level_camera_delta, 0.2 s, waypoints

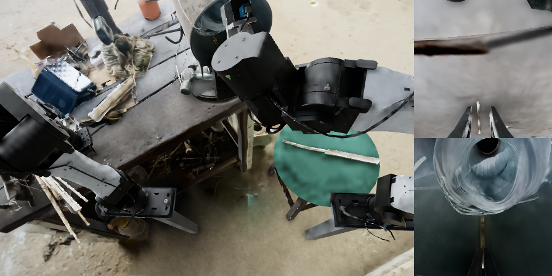R -23 379 344, -37 37 85, 93 16 33, 4. L -482 695 294, 1 100 -1, 89 -1 46, 22. Camera 708, -14 90 42, 99 15 0

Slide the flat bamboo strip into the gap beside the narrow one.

R500499504501500499499 L496505502500499500479
